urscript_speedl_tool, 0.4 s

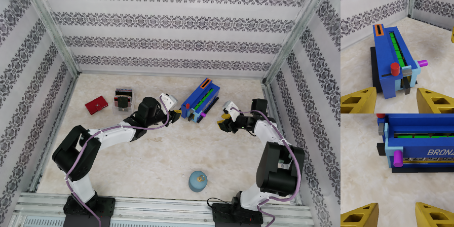R 244 830 489, -62 62 48, 61 0 79, 34. L 32 780 519, 74 35 58, 61 0 -79, 38. Camera 954, 1 85 53, 100 -1 0

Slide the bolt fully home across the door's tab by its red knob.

halt
